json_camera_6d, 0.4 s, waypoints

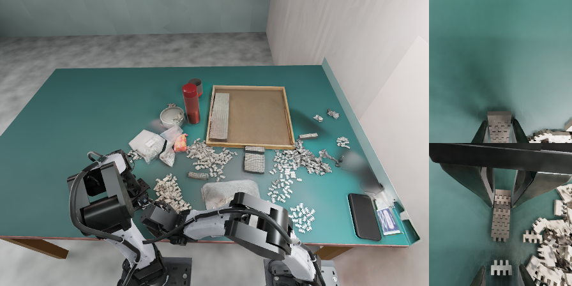R -213 270 800, -52 9 85, 63 -63 46, 27. L -275 235 838, 15 71 69, 68 -58 45, 20. Camera 809, -3 -62 -78
{"right": {"position": [-0.213, 0.270, 0.800], "rotation": [-0.575, -0.773, -0.269, 0.629, -0.627, 0.459], "gripper": 0.027}, "left": {"position": [-0.275, 0.235, 0.838], "rotation": [-0.720, -0.396, 0.571, 0.677, -0.581, 0.452], "gripper": 0.020}}

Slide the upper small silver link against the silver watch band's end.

{"right": {"position": [-0.213, 0.273, 0.803], "rotation": [-0.581, -0.770, -0.264, 0.627, -0.630, 0.458], "gripper": 0.027}, "left": {"position": [-0.274, 0.233, 0.837], "rotation": [-0.717, -0.397, 0.573, 0.677, -0.592, 0.437], "gripper": 0.016}}
